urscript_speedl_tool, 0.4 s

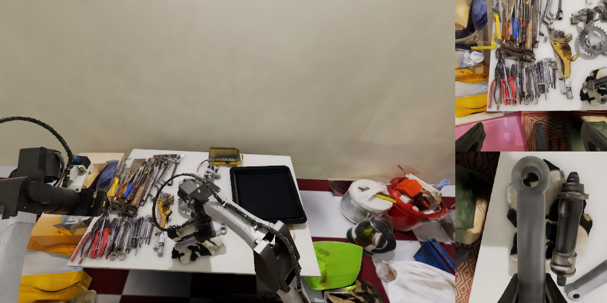R -65 766 326, -10 99 -9, -31 6 95, 24. L -364 546 322, 1 88 47, 100 0 -4, 93. Camera 858, 3 71 70, 100 -4 0

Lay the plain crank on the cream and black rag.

speedl(in_tool([0.011, -0.005, 0.080, 0.00, -0.01, -0.03]), a=5) # right
rq_move(255) # right
speedl(in_tool([0.000, 0.000, 0.000, 0.00, 0.00, 0.00]), a=5) # left
rq_move(0) # left
